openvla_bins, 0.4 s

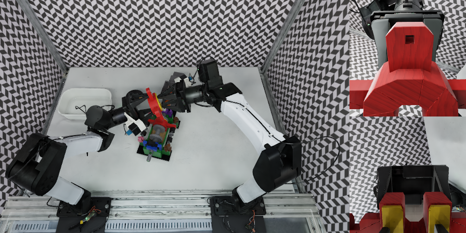R -40 -55 720, -95 17 26, 30 67 67, 37. L -86 -48 738, 93 -38 -4, 30 67 68, 64. Camera 880, 1 -52 -85

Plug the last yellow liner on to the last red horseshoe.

143 122 126 128 127 127 87 126 129 134 109 134 116 56
